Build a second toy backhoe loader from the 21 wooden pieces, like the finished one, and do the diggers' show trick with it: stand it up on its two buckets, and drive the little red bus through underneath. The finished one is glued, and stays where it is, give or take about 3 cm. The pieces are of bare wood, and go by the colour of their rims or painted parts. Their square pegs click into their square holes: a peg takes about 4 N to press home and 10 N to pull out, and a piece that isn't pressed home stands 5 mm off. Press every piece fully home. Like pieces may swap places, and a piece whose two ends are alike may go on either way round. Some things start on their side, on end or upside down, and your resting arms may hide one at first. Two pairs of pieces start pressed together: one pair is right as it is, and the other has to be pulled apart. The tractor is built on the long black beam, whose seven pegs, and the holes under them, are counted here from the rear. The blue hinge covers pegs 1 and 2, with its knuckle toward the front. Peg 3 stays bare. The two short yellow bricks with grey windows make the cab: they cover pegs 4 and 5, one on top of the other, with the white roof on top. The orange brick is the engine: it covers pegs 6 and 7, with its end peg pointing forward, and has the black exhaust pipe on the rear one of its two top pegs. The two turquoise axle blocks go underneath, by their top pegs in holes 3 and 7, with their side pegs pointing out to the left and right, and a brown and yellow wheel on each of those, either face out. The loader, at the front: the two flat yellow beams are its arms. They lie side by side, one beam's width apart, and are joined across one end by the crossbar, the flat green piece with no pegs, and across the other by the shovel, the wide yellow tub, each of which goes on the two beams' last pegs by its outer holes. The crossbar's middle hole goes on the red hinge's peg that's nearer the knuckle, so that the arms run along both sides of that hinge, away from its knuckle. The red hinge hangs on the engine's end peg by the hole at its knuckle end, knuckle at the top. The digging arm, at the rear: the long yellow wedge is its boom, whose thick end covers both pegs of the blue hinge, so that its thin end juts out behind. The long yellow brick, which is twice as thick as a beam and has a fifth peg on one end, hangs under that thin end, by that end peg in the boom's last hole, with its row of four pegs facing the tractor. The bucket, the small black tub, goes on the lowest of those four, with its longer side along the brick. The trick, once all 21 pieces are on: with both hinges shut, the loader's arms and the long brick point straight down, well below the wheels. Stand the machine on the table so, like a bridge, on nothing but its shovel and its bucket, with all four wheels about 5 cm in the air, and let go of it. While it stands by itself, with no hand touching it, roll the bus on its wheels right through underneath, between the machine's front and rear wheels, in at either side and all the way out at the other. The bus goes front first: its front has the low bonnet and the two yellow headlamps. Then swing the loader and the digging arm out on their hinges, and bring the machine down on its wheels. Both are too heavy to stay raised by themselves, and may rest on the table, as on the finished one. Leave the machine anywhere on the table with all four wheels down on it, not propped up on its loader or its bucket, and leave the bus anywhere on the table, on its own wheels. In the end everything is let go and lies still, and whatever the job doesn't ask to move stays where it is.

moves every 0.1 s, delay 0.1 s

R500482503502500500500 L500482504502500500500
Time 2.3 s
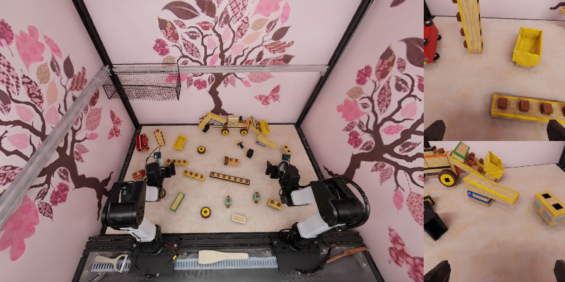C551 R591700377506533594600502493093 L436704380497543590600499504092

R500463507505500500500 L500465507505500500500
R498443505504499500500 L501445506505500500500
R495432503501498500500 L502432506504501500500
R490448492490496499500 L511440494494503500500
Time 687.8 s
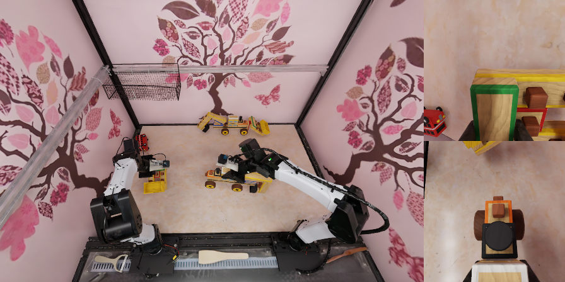C551 R517672344430570512512496599031 L433692363523587543506543410030

R528494505505491501490 L528486505518510493490
R529497503503490501490 L529485507519511492490
R525500502502490501490 L526488506517510493490
R529502502501491501490 L529486505517511492490
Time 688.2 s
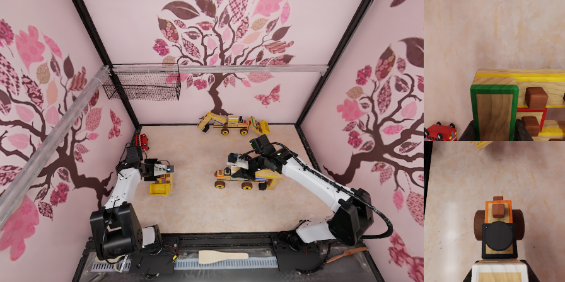C551 R528672345431572508508496600031 L442691361533579551500554416030

R531502500500490503490 L531484506519512492490
R525502500500491504490 L526485505517511493490
R527501500500491505490 L530484504519513492490
R527501498500491506490 L533482504520514490490
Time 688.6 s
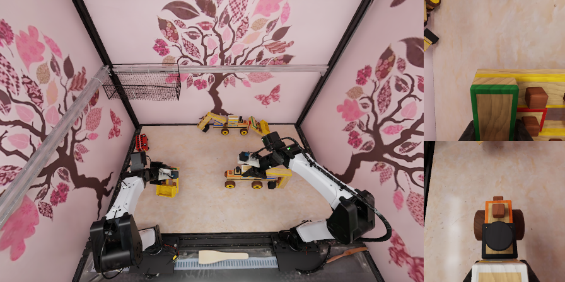C551 R538672346431572505505498600031 L449690360542572555496563422030

R526502497499491507490 L539482501522517489490
R524505497498493506490 L541480500523518488490
R511506495498493505490 L541479501523518488490
R502505495498493505490 L541479502522519488490
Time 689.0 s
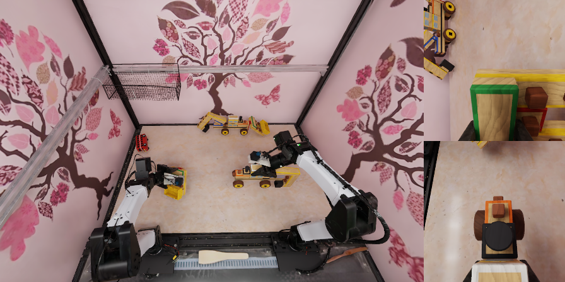C551 R548672346429570503502497600031 L462690356559557557489576436030

R496505497498495504490 L541478501522519487490
R496505499498496504490 L540478501522519487490
R497505501497497504490 L540479499521519487490
R496505501497498504490 L540478499520519487490
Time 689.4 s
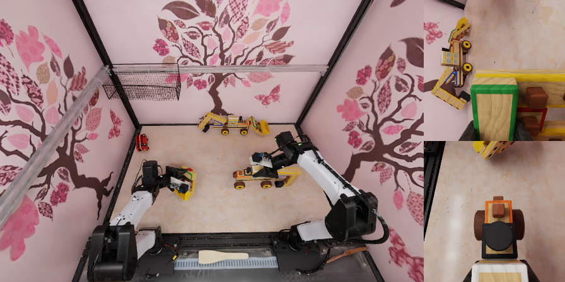C551 R548672345428569501498497600031 L472688354573543553486585449030

R497505501497499503490 L539477498521519487490
R498502500 L538476497521519487490
L537476496521519487490
R500502500 L537475496521519487490
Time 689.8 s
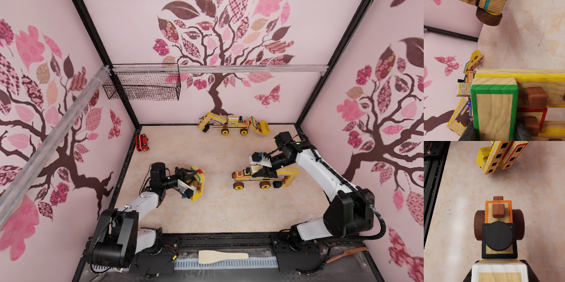C551 R547672346426567498497499600031 L486687351588527540487593466030

R500503500 L532473498520517489490
R500503500 L526473500519514490490
R500503499 L521472502518511491490
R501503499 L519472504517510491490
